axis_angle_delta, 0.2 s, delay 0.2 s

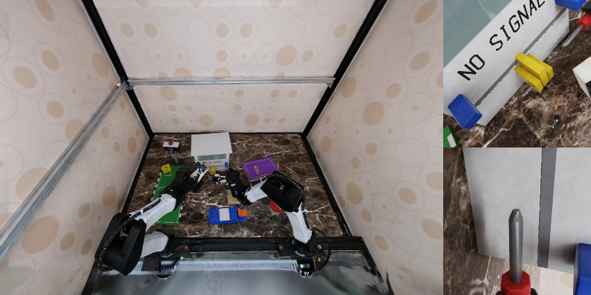R 397 -2 46, 93 11 -34, 35 0 94, 15. L 320 170 109, 72 -37 -58, -62 -72 -30, 45. Camera -130 60 887, 64 -1 -76, -1 -100 0

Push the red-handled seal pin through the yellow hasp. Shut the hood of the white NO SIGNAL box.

right position: 0.2 2.3 -0.8; rotation: -0.94 0.00 0.34 1.7; gripper: 0.8
left position: -1.5 -1.1 1.9; rotation: 0.43 0.27 -0.86 22.4; gripper: 4.6
